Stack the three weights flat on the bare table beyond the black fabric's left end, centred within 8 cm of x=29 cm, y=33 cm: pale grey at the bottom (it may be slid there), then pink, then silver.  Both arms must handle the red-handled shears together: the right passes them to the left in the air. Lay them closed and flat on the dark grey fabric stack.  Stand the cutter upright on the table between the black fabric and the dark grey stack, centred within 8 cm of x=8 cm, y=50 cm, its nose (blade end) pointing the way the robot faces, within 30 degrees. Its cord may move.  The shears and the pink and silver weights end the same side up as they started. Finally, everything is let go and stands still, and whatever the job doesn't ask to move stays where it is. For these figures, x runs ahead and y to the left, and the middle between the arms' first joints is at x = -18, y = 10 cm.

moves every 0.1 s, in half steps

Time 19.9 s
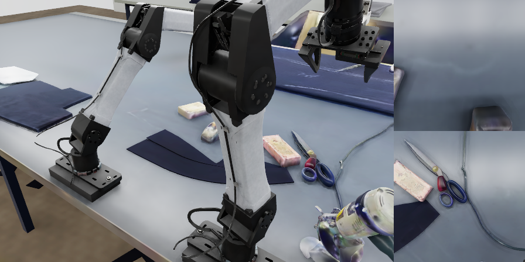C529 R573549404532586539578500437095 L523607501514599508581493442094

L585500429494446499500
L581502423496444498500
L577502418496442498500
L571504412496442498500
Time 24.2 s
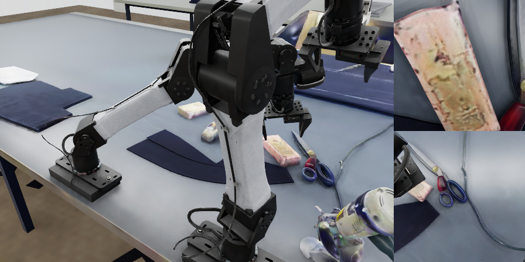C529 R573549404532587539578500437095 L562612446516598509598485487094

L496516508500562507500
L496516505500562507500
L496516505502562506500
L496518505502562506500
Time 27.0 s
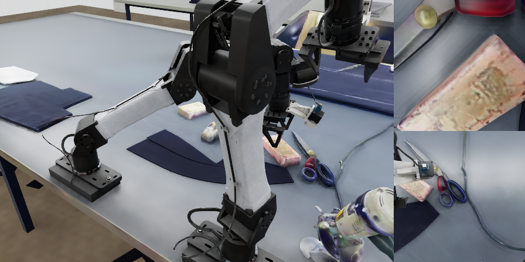C529 R573549404532587539578500437095 L560615451515599504446512417094

L501516502499562498500
L504508502497562495500
L509498503496562491500
L509498503496562491500
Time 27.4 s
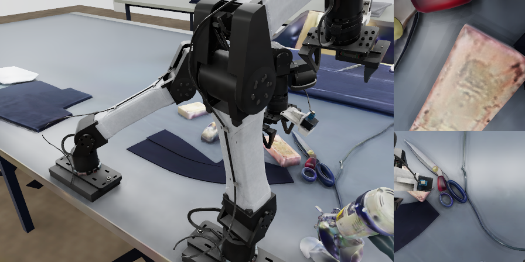C529 R573549404532587539578500437095 L559617452514599501425511435094

L511498502495562489500
L510500501495562489500
L511504498495560489500
L512516497493548490500
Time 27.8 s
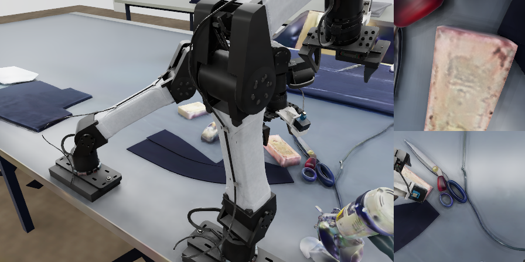C529 R573549404532587539578500437095 L560617453516599498410514458094

L511524495492538491500
L510530493491526494500
L508530494491518497500
L509526496492510496500
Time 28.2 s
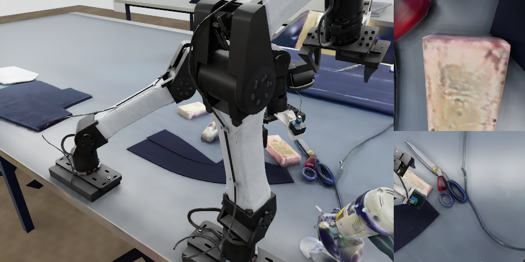C529 R573549404532587539578500437095 L560619452517598495406515470094

L509528496491506497500
L508532494491504497500
L508532494491504497500
L504530495490504499500
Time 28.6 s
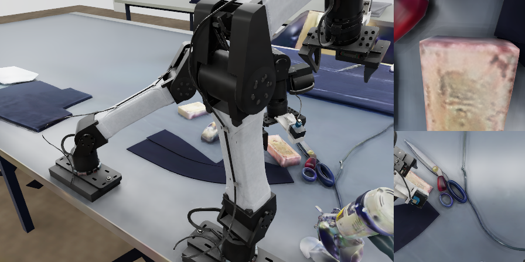C529 R573549404532587539578500437095 L561622452518598495406516471094

L506520494491502497500
L504516495491502497500
L504516495491502497500
L503508493491502497500
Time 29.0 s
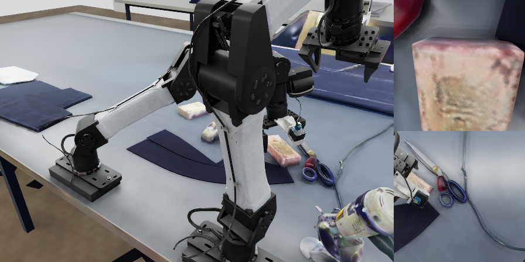C529 R573549404532587539578500437095 L561624452518598495406515471094

L504504495491502497500
L502504496492502498500
hold
hold
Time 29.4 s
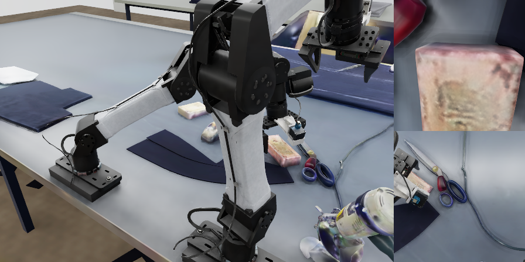C529 R573549404532587539578500437095 L562624452519598492406516471094

hold
L502508499
L503514498
L503518498
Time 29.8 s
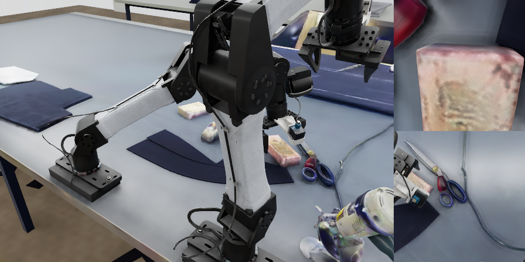C529 R573549404532587539578500437095 L562624452519598491406516471094

L503518498
L502520499
L499520498
L498518497
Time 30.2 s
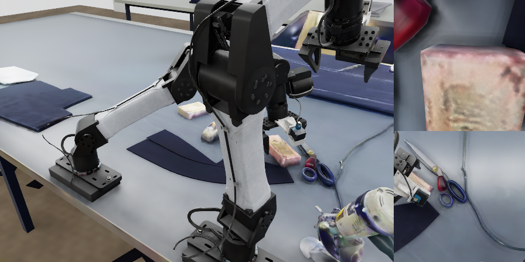C529 R573549404532587539578500437095 L563625452520598491406517471094

L496516498
L495514496
L495514496
L495514496
L496510498
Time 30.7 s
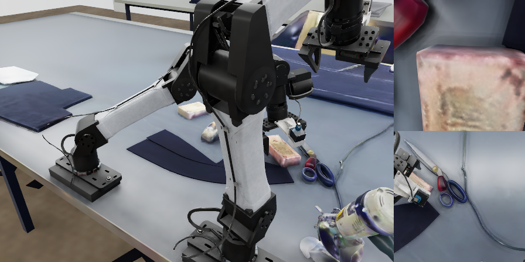C529 R573549404532587539578500437095 L563626452520598491406516471094

L498508497
L498506497
L499504498
hold
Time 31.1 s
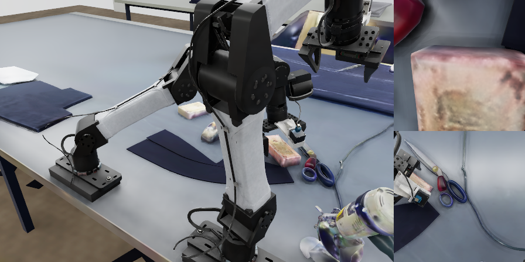C529 R573549404532587539578500437095 L562627452519598491406516471094

hold
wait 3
L498498501500500500460
L500498500502500499460
L500498500500500500460
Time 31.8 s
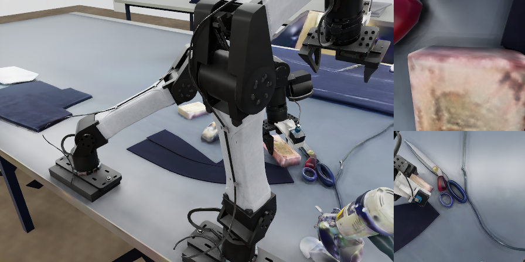C529 R573549404532587539578500437095 L562627452519598491406515471061

L500498500502500499460
L499498503502500499460
L500498500500500500460
L499498503
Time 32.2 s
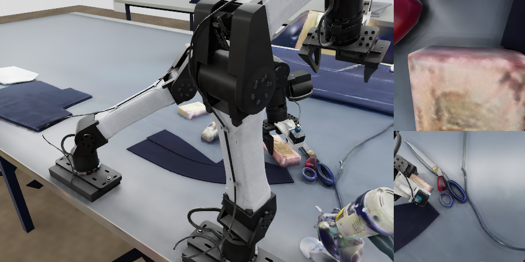C529 R573549404532587539578500437095 L562627452519598491406516471061

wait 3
L517466501502500489490
L534432501503500479490
L543394503503500469490
L551356505505502461490
L551358505503500462490
L551360505503502462490
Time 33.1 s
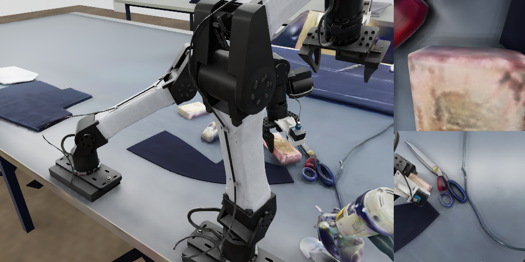C529 R573549404532587539578500437095 L563623452520598491406517471061

L550336503505502456490
L544356502505502461490
L538332499506502458490
L540332500505502456490
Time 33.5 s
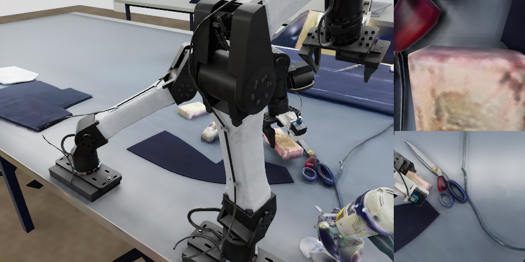C529 R573549404532587539578500437095 L563621452521597491406517471061

L545334503505502453490
L547334502505502453490
L549334501505502453490
L549334501505502453490
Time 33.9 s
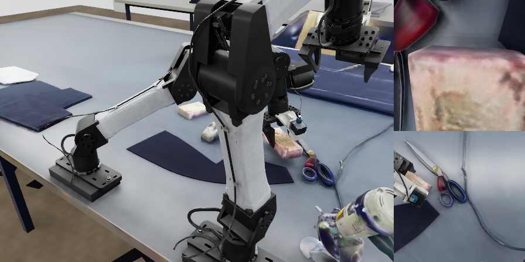C529 R573549404532587539578500437095 L563619452521597491406518471061

L549338501505502453490
L543354500506502458490
L527344504505498461490
L511332509505494463490
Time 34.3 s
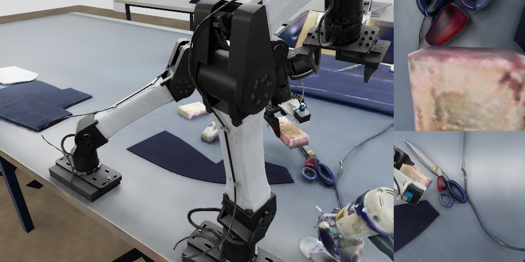C529 R573549404532587539578500437095 L566611452529595493408526471061

L508358509503494469490
L487396523498482482490
L466436539493472497490
L446468560491460508490
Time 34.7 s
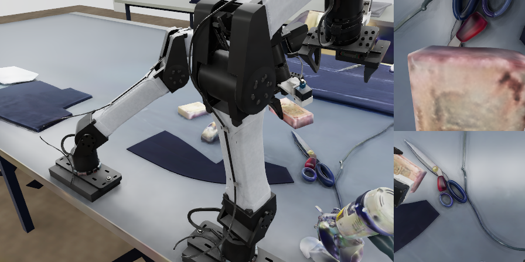C529 R573549404532587539578500437095 L565596454538592494412534466061

L433484576491452511490
L427482582494448506490
L433472583499448498490
L447460583503448491490
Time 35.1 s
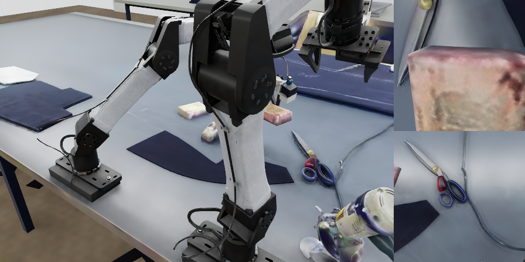C529 R573549404532587539578500437095 L551600464527596496420520444061

L459456582506450484490
L460462584506450484490
L451472582505450489490
L447480583504448492490
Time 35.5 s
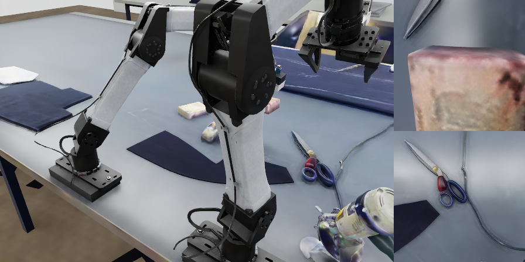C529 R573549404532587539578500437095 L543597475530595502435522427061

L444482585503448493490
L441482582504448495490
L440480583506448494490
L439478581506450494490
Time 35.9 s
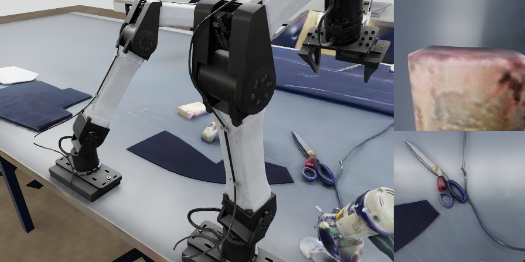C529 R573549404532587539578500437095 L534598485528596506454519413061

L438480580506450494490
L436480581506450494490
L435482579506450494490
L432484579507450496490
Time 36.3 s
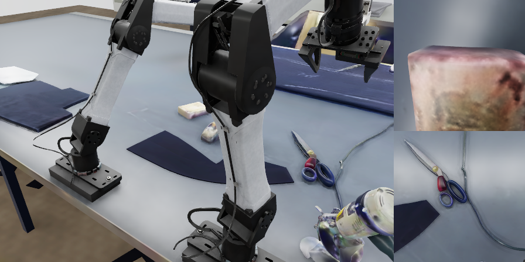C529 R573549404532587539578500437095 L524598495526596511475517405061

L432484579507450496490
L431484577507450496490
L431482577507450496490
L428482576505450497490
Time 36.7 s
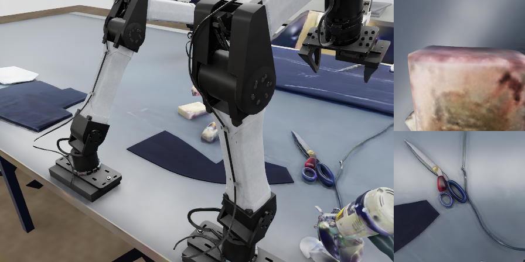C529 R573549404532587539578500437095 L514598506524596514498515401061

L428482576505450497490
L426486577506450498490
L425492576506450498490
L439492564507458500490
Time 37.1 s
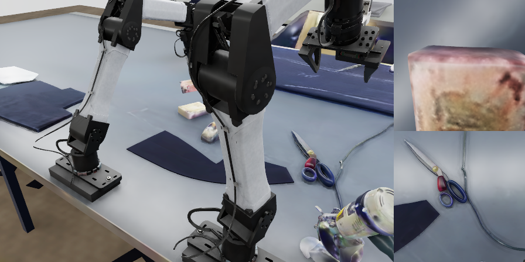C529 R573549404532587539578500437095 L504598515521596518521513403061

L458508549507468500490
L478522536507478500490
L492538527507488500490
L495550522508492502490
